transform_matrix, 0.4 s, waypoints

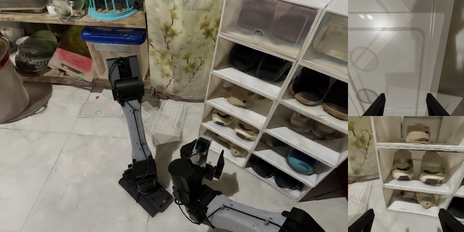R 182 193 178, 96 25 -9, 25 -97 2, 90. L 223 648 22, 2 1 -100, 100 2 2, 58. Camera -196 5 786, 50 45 -74, 67 -74 0
right matrix: 0.085 0.252 0.964 0.182 0.039 -0.968 0.250 0.193 0.996 0.017 -0.092 0.178; gripper: 0.090
left matrix: -0.025 0.999 0.020 0.223 1.000 0.025 0.006 0.648 0.006 0.020 -1.000 0.022; gripper: 0.058

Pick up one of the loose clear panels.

left matrix: -0.027 1.000 0.011 0.218 1.000 0.027 0.000 0.647 0.000 0.011 -1.000 0.030; gripper: 0.090
